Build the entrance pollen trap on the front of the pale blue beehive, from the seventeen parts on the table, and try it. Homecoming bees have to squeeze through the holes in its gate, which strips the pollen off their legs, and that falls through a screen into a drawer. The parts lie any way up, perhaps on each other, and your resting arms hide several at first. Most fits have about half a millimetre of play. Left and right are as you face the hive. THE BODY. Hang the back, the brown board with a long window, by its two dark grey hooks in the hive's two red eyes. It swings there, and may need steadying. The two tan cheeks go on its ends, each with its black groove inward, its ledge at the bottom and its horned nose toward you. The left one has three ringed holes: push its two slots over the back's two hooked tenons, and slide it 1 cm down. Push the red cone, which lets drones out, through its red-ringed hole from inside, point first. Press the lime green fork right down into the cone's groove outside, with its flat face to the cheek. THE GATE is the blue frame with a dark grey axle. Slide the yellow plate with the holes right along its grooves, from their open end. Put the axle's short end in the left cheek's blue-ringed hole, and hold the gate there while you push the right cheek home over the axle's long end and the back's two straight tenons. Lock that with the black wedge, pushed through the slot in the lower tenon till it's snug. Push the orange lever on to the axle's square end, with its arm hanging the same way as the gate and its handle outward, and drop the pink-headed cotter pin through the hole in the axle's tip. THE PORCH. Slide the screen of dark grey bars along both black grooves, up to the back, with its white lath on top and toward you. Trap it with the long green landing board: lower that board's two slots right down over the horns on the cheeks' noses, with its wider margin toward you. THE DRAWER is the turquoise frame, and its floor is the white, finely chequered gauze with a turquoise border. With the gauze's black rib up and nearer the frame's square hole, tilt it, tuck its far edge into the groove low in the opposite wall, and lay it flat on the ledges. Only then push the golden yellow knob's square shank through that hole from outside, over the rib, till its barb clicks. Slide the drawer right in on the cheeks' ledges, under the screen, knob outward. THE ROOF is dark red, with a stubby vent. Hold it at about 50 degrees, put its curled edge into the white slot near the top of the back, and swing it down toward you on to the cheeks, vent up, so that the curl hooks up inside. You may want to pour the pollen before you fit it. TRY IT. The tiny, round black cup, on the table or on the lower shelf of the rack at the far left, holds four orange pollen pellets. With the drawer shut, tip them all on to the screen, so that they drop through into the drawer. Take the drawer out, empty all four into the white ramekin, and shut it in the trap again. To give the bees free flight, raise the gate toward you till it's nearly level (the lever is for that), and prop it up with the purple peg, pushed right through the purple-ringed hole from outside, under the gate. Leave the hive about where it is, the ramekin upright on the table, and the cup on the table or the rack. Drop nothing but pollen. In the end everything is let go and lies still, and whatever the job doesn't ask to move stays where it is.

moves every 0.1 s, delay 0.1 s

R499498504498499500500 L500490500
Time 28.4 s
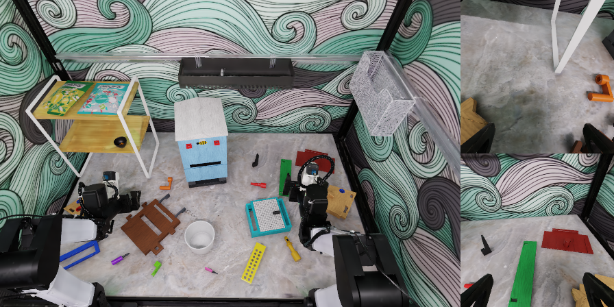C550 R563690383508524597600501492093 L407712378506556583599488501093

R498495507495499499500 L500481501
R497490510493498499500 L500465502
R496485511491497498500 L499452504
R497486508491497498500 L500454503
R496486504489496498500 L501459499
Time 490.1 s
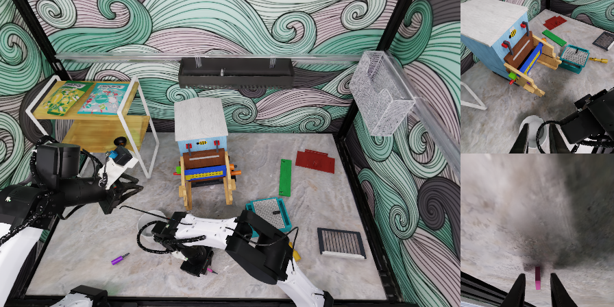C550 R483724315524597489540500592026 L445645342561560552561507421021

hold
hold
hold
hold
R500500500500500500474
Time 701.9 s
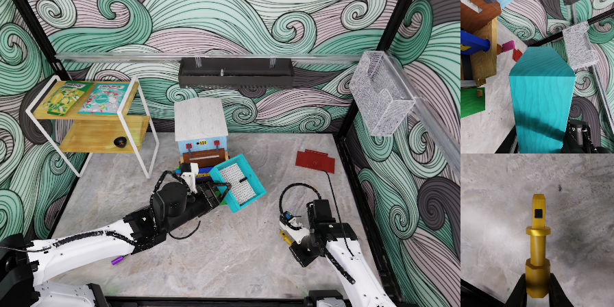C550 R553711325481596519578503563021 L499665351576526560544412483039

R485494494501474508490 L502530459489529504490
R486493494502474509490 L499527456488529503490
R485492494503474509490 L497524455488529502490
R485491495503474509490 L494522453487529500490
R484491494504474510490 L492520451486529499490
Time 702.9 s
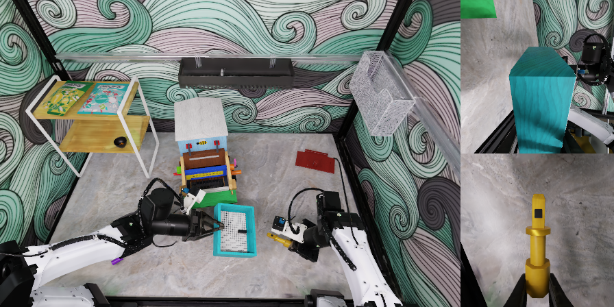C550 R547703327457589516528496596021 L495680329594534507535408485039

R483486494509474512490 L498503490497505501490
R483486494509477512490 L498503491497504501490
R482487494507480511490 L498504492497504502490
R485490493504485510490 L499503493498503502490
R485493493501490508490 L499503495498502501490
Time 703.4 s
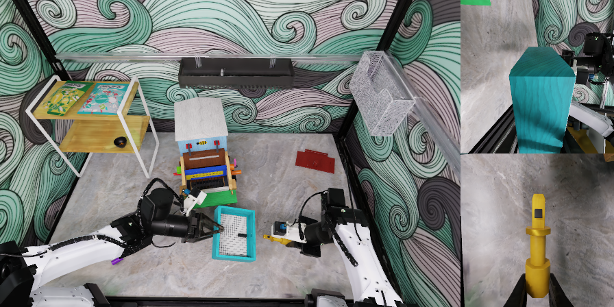C550 R544699328448584516506485599021 L495680327594535504535408485039

R485495492499494507490 L500501498
R484495492498496506490 L500499499
R486495493498497506490
R486495494498499506490
R487495495497500506490
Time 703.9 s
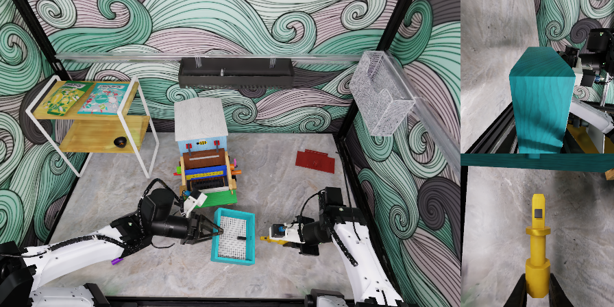C550 R541698327446583515501483599021 L495680326594535502535408486039

R488495495497500505490
R490496495497500505490
R492496495497501505490
R493497495498500505490
R493497495498500505490
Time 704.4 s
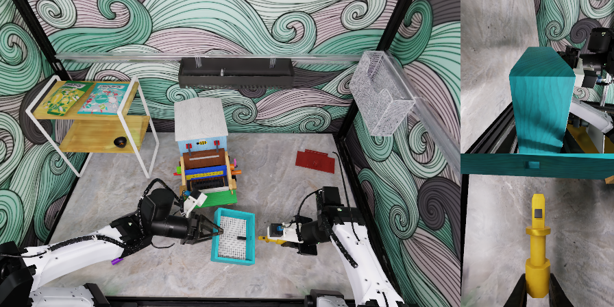C550 R540698327446583514501484599021 L495680326594535502535408486039

R493497495498500505490
R493498495498500504490
R495499495497500503490
R497501495497500502490
R499502496
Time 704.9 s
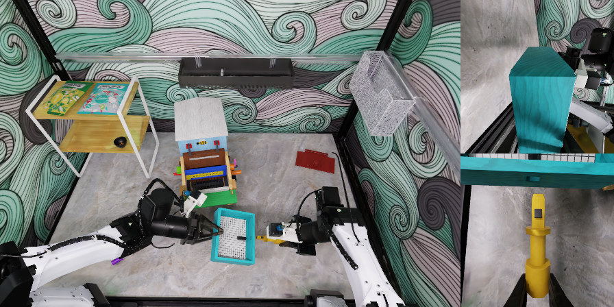C550 R539697327443581514502484599021 L495680326594535502535408486039

R500502498
R500502498
R501502499
R501502499
R501502500
hold
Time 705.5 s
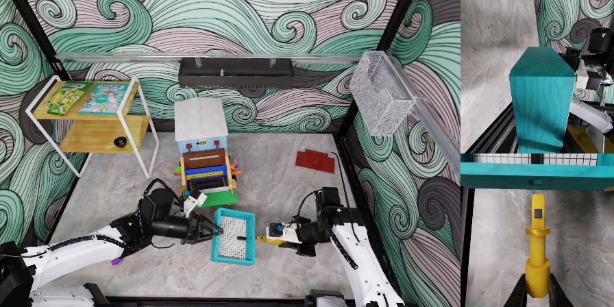C550 R538697326442581513502486599021 L495680326594535502535408486039

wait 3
R499501499
R498501498
R498502498
R497501498499501499490
R497500499
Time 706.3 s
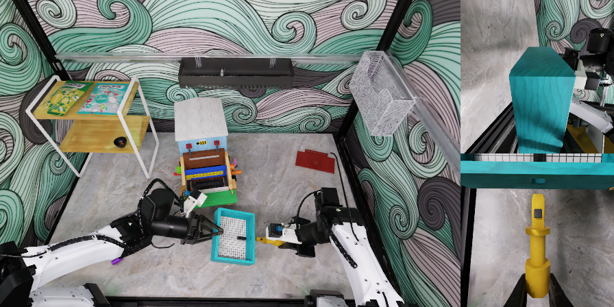C550 R538698325442581511502488599021 L495680326594535502535407486039

R499500501
hold
R501500502
R501500502
hold
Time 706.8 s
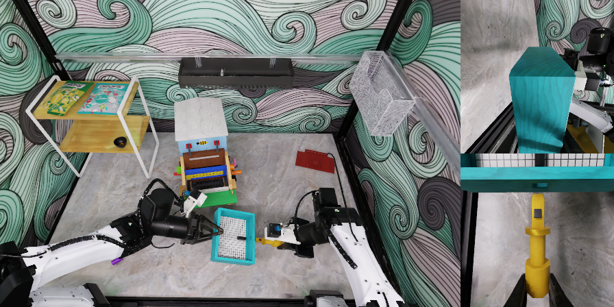C550 R537697325442581511503489599021 L495680326594535502535407486039

hold
hold
hold
hold
hold
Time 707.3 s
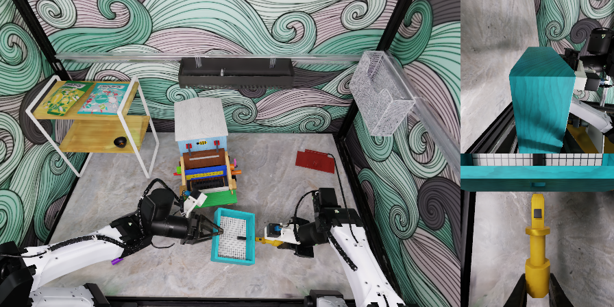C550 R537697326443581512503488599021 L495680326594535502535407486039

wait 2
R498499500
R497498500
R496498500500499501490
R496497501
R496497502
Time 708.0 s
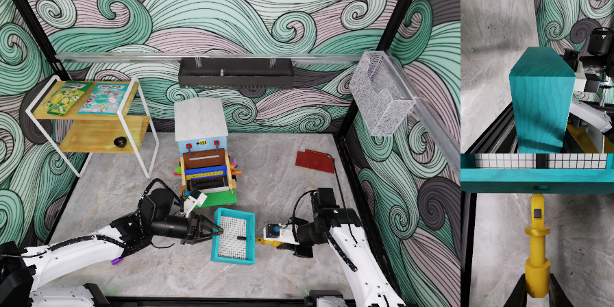C550 R537697325443581511502488599021 L495680326594535502535407486039

R496497502
R497497502
R497497502
R498497502
R499497502
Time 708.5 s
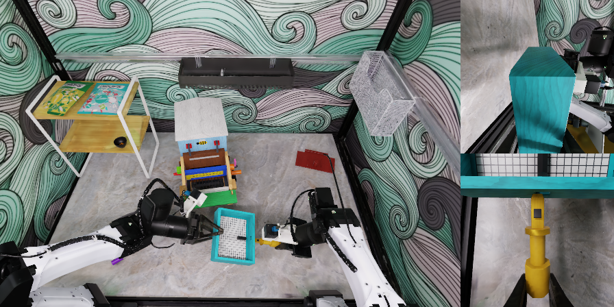C550 R536697325443581511502488599021 L495680327594535503535407486039

R499497502
R499497502
R499497502
R499497502
R499497502
R499497502
R499497502
R499497502
R499497502
R499498501
R499499500
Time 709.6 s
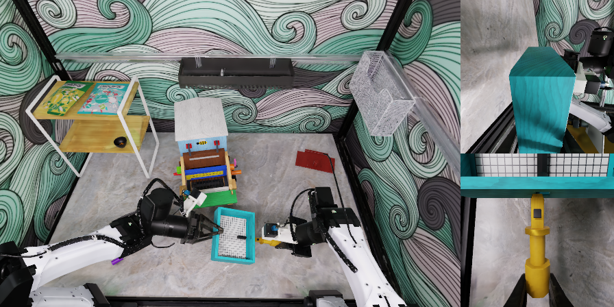C550 R536697326443582511502488599021 L495680327594535503535407485039

L500502498
L500502498
L500502499
L500502499
L500502499
L500501499
hold
R499499500
R499498501
R499497501
R500497502
R499497502
R497497502
R496497501
R496496502
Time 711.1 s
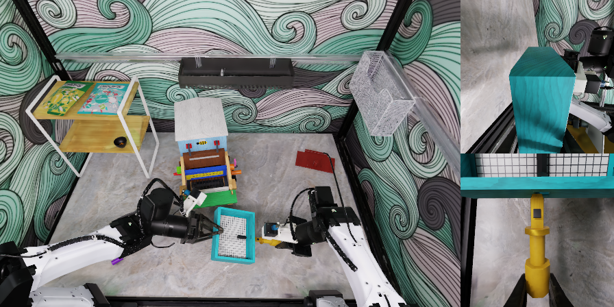C550 R536697326443582511502489599021 L495680327594535503535407485039

R495496501
R493495501
R493495501
R494495501
R494495501
R494494501502499502490
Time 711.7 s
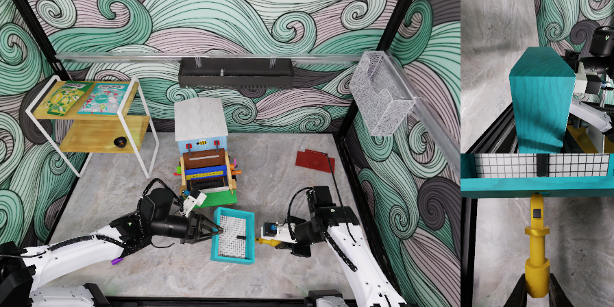C550 R535697325445583510503490599021 L494680327594535503535407486039

R494494501502499502490
R494494502503499502490
R494494502503499502490
R495495501502499503490
R495495501501499503490
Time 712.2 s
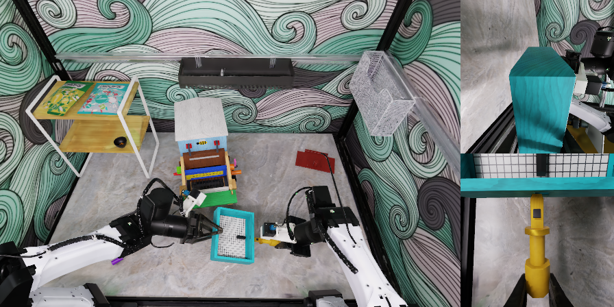C550 R535697326446583511503488599021 L494680327594535503535407486039

R495496501501498503490
R495496501501498503490
R495496500501499503490
R495497500501499503490
R495497500501499503490
R495497500501498503490
R495497500501498503490
R495497500501498503490
R495497500501498503490
R495497500501498503490
R495497500501498503490
R496497500500499503490
R497498500500499503490
R499498500500499503490
R500499500500499503490
R502500500500499503490
R504501500499500503490
R504502500
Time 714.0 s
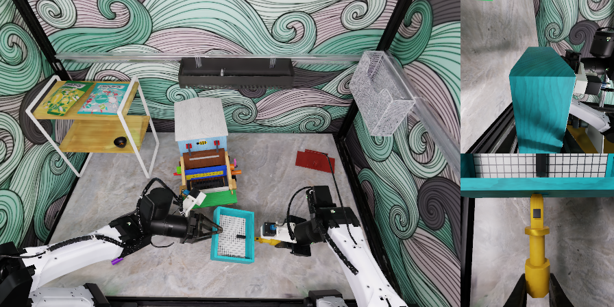C550 R535696326444582512503487599022 L494680327594535503535407486039

R505503499 L501502499
R506505498
R507507498498501498490 L499503501
R509508498497501496490 L498504502
R509508498497501496490 L498504502
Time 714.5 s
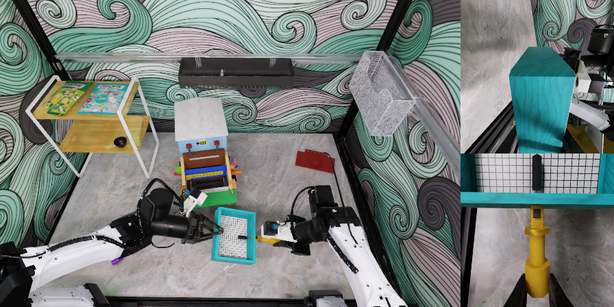C550 R534695326440579512502486599022 L495679326594534502534407484039

R509508498497501496490 L498504501
R508507499498502496490 L499504500
R507506499499502496490 L499503500
R506505499499501496490 L499503500
R506505499499501496490 L499503500
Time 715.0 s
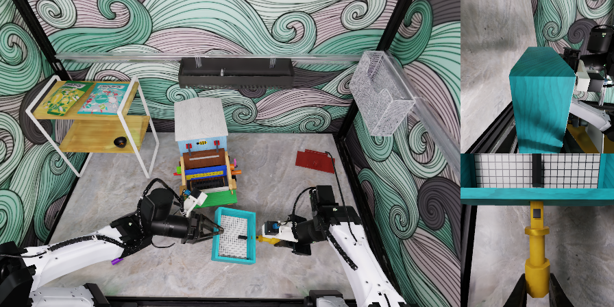C550 R535695326440579511502487599022 L495679327594534503534407485039

R505505499499501497490 L499503500
R502504498
R501502498
R499502498 L500497500
R499501498 L501493500502501498490
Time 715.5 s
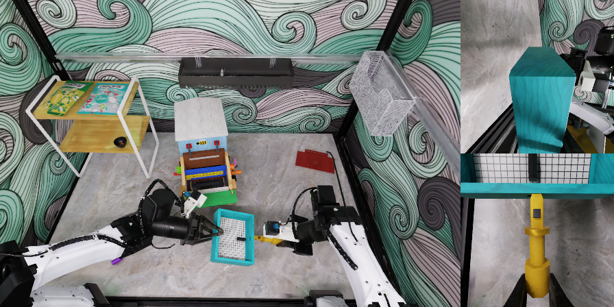C550 R536696327443581512503487599022 L494682327593538503538408488039

R499501498 L501493500502501497490
R499501498 L501493500502501497490
R499502498 L501493500502501497490
R499501498 L501493500502501498490
L501493500502501498490
L501494500502501498490
L501494500502501498490
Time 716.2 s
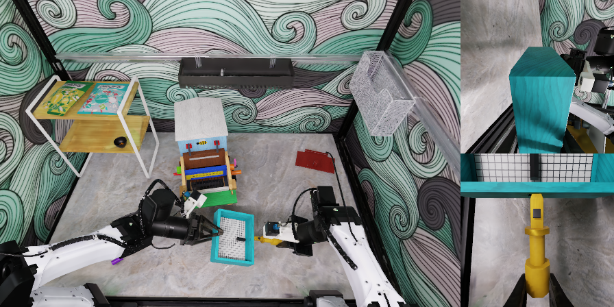C550 R536697326443581512503488599022 L494682327593537503537408488039

R499501500 L501494500502501498490
L501495500
R499502500 L501496500
R498502501500500501490 L500497500
R498503502 L500498500
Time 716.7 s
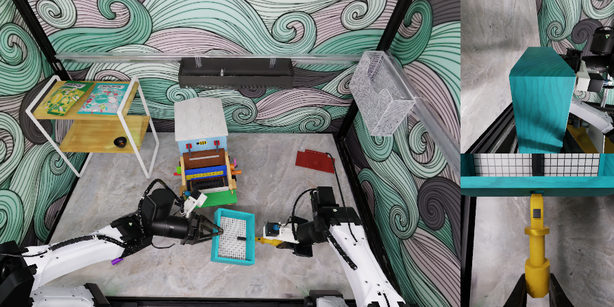C550 R536697326443581511503489599022 L495681326593536502536408486039

R498503502
R497503502500499502490
R497503502
R496503503
R496503503
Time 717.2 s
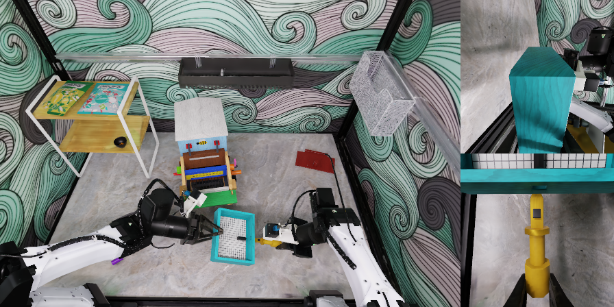C550 R536698325442581510503489599022 L494681326593536502536408486039

R496502503
R495500502
R495500502
R495500502
R497500502
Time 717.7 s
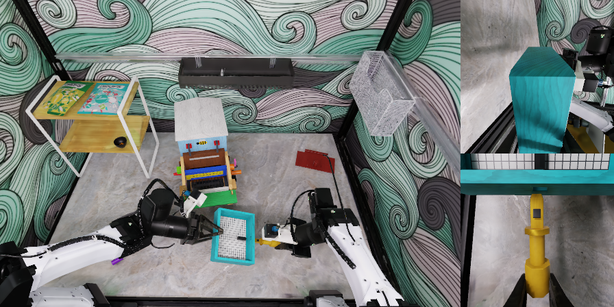C550 R535699326442581510502489599022 L494681326593536502536408486039

R497500502
R498500502
R498500502
R498500502
R498500501
hold
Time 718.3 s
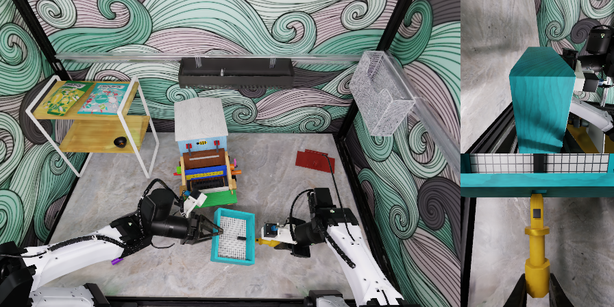C550 R535699326442581510502490599022 L494681326593536502536408486039

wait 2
R500499500
R500498500
R502497500
R503496500501500500490
R504494500
R505493500502501499490
R505492500
R505492500503501498490
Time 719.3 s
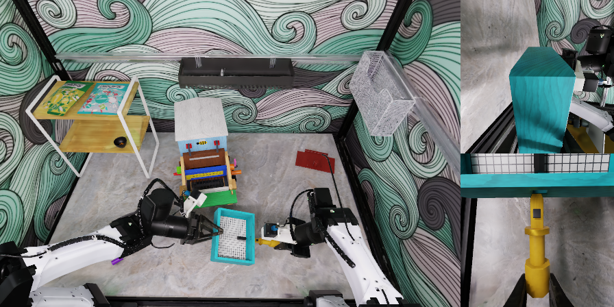C550 R535699325441581510503490599022 L494681327593536503536408486039

R505492501
R505493502
R504494502
R504494502
R504494502
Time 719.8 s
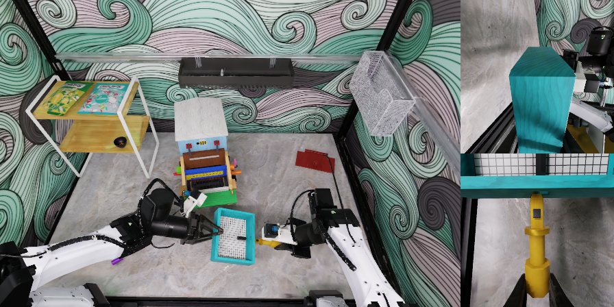C550 R535698325442581510503489599022 L494680327593535503535408486039

R504495502
R503497502
R503500501
R502502500
R502502500
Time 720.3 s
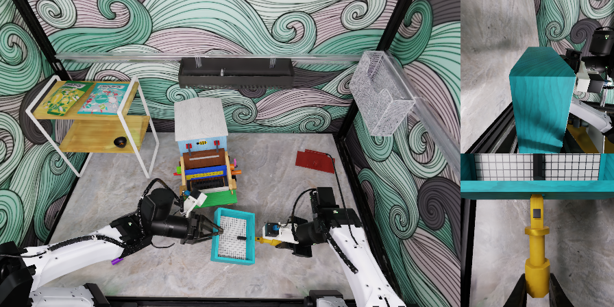C550 R536696326442581512503487599022 L495680327593535503535408486039

R501502500
R501502500
hold
hold
R499500500
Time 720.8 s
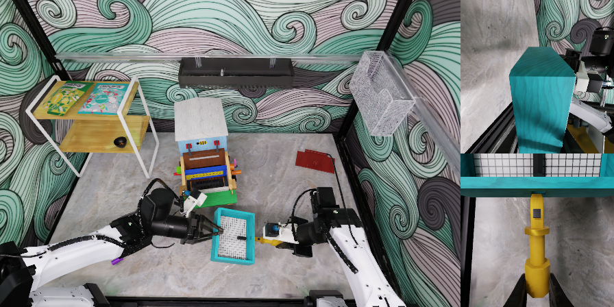C550 R536696326443581512503487599022 L495680327593535503535408486039

R498499500
R497499500
R497498500
R497498501
R497498501
R497498501
R498497501
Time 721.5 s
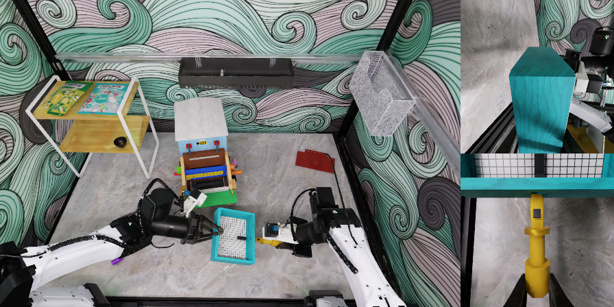C550 R536697325443581512503488599022 L495680327593535503535408486039

R498497502
R498497502
R498498502
R499498501
hold
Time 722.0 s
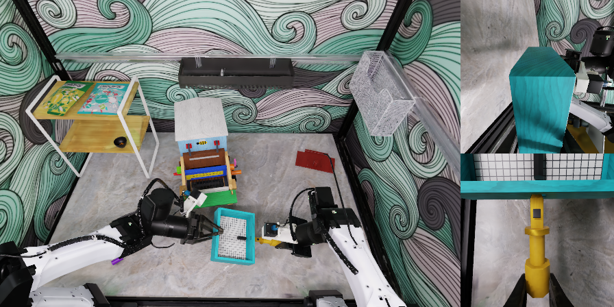C550 R536696325443582512504488599022 L495680327593535503535408486039

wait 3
R498500500
R498499500
R497499500
R497499500
R495500500
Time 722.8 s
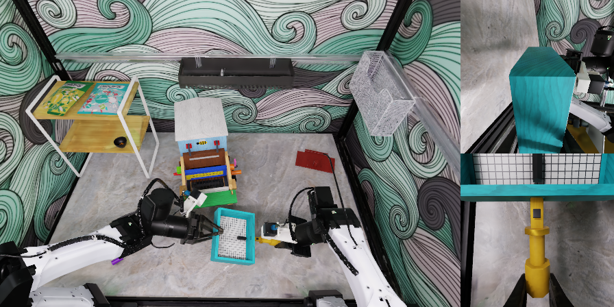C550 R535696326443581512503487599022 L495680327593535503535408486039

R495500499
R496500499
hold
hold
R500501498
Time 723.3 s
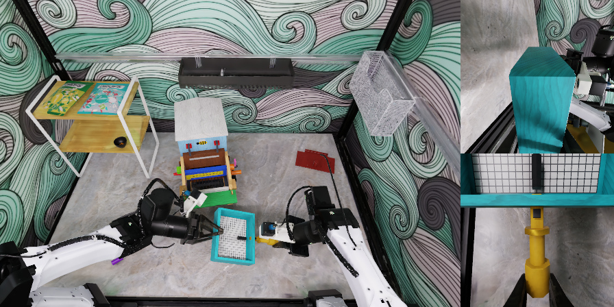C550 R534696326443581512503487599022 L495680326594535502535408486039

R500501498
R500501499
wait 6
R498500499
R496500499
R495499499
R495499499
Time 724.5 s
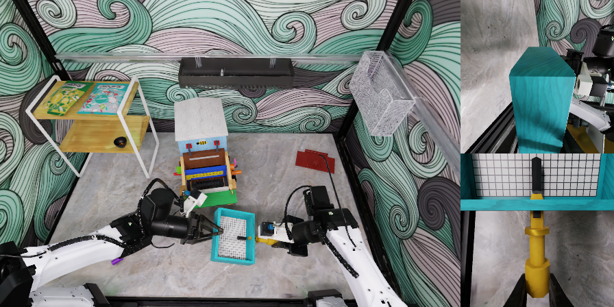C550 R533695326443581512503487599022 L495680326593535502535408486039

R495498499
R493497499
R491496499
R490495499
R490495500 L501498501
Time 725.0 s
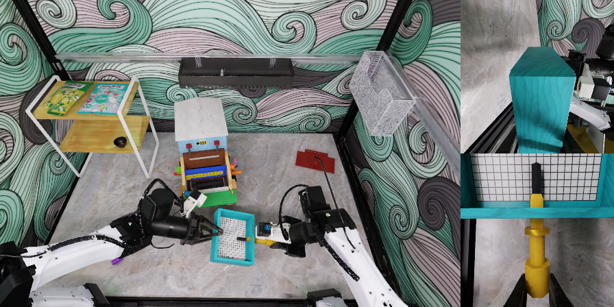C550 R531695325445582512504488599022 L494681326593536502536408487039

R491494500 L501498501
R493494501 L501497501
R494495501 L501497502
R496495500 L501497502
R496495500 L501497501
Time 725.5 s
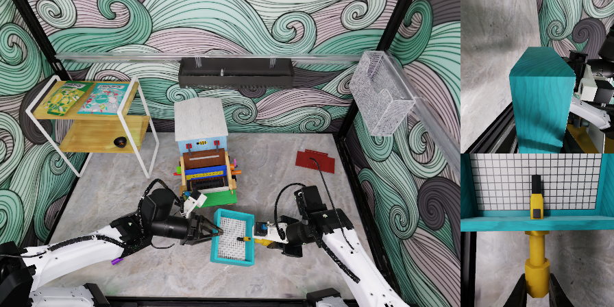C550 R530695325445583512505489599022 L494681326593537502536408487039

R496495500501498502490 L501497501
R496495501501498502490 L501497501
R496496500501498503490 L501498501
R496496500500499503490 L501498501
R496497500500498503490
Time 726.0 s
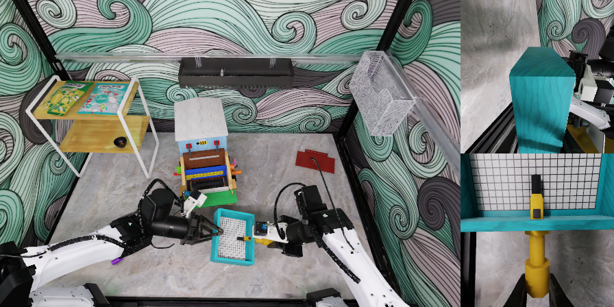C550 R530695325445583512505488599022 L494681326593536502536408486039

R496497500500498503490
R496497500500498503490
R496497500500499503490
R496497500500499503490
R496497500500499503490
R496497500500499503490
R496498500500499503490
R497498500500499503490
R498499500500499503490
R499500500500499503490
R501502500500499503490
R502503499
R503505499
R503506498
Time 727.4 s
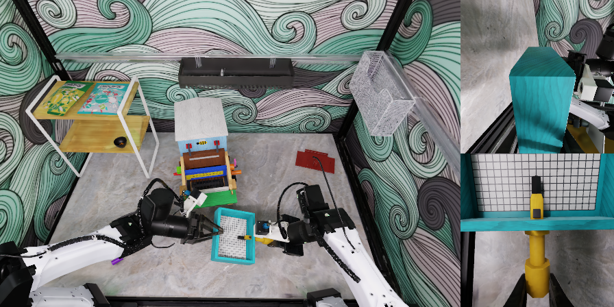C550 R530694326443581513504487599022 L495680327594535503535407485039

R503506498 L499502499
R502507497 L499503499
R502507497 L499503499
R502507497 L499503499
R502507497 L499503499
R502507497 L499502499
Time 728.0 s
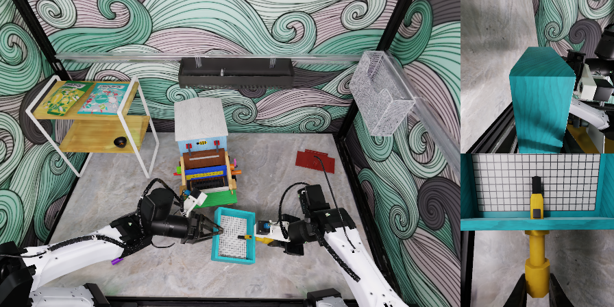C550 R530694326442580513504487599022 L495680327594535503535408485039

R502506497 L499502499
R503505498
R503504498
R503503498
R503503498
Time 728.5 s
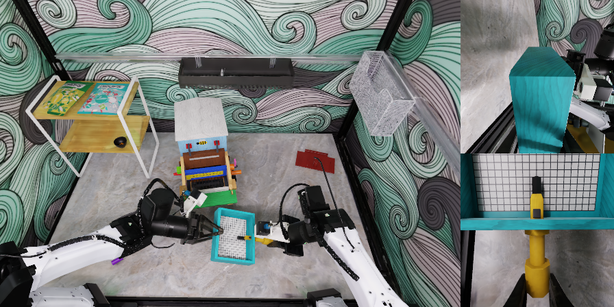C550 R530695326441580512503487599022 L495680326593536503535408486039

R503502499
R503502500
R503502500
R503502500
R503502500
R503502500
R503502500
R503502499
R502502499
R502502499
R502502500
R502501500
R500500500
R500499500
R499498500
R499498500
R499498501
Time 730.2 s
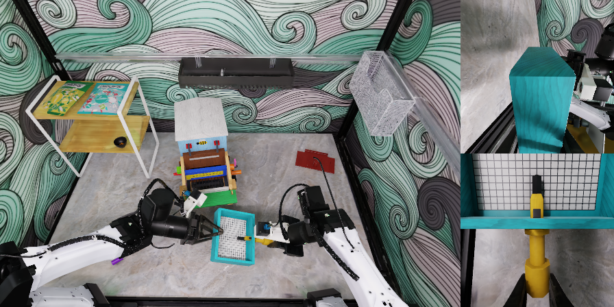C550 R530695325442580512503488599022 L494681326593536502536408486039

R499497501
R499497501
R499497501
R499497501
R499497502
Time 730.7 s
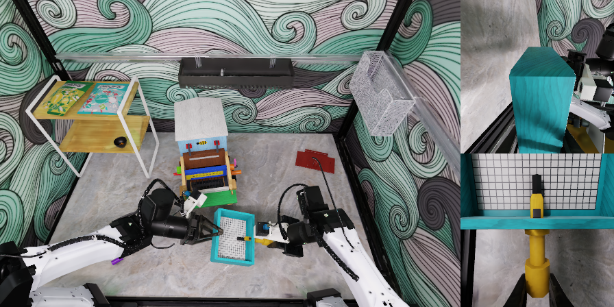C550 R530695325443581512504488599022 L494681326593536502536408486039

R499497502
R499497502
R499498502
R499498501
R499498501
R499498501
R499498501 L500499501500500500514
R499498501 L500499501500500500513
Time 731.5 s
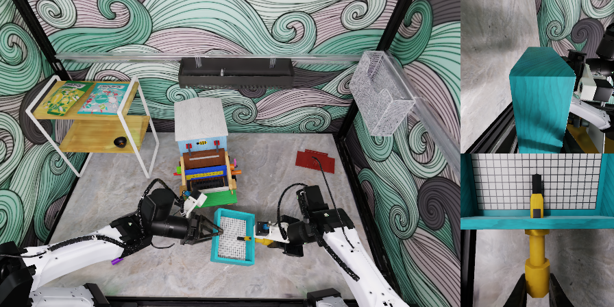C550 R530695325443581512504488599022 L494681326593536502536408486039

R499498501 L500499500500500500512
R498498503 L499502499
R498498504 L499504499
R498498504 L499504499
R498498504 L499504499
R498498503 L499504498
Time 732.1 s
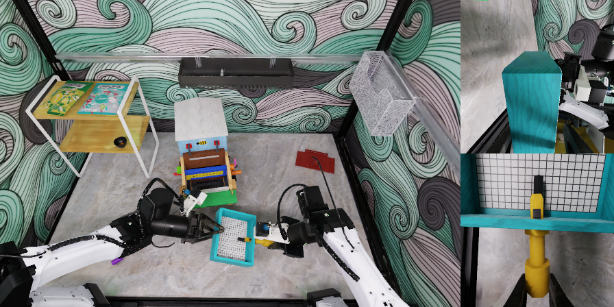C550 R530695325443582511504489599022 L495679327594534503534407484051

R499498502 L499504498
R499499502 L499504498
L499504498
L500503498
L500502499
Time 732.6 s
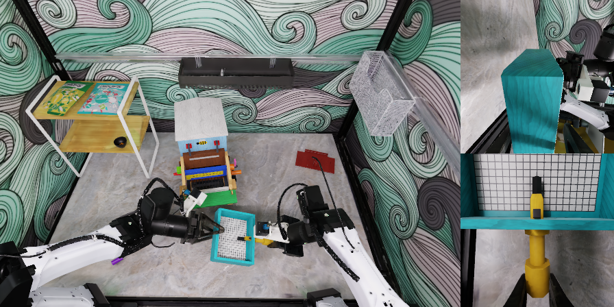C550 R530695325443581512504488599022 L495680327594535503535408485051

L500502499
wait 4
L496500499
L493498499
L486496499
L482494499
L481495498
